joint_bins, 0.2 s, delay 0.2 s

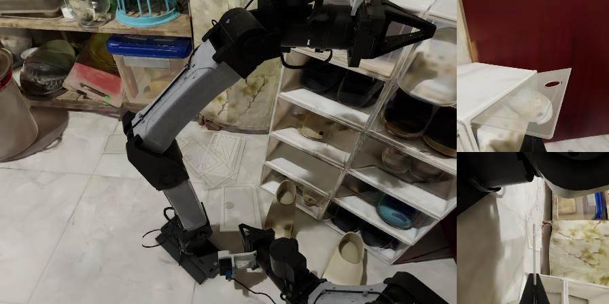R joints 82 120 53 51 7 -81, 100 217 86, 26 93 -27, 19 22 96, 2. L joints -29 81 122 -36 32 -4, 253 66 608, 48 -88 7, -88 -48 2, 0. Camera -196 5 786, 50 45 -74, 67 -74 0

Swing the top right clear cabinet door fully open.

129 131 130 115 133 132 40 128 128 128 128 128 128 0
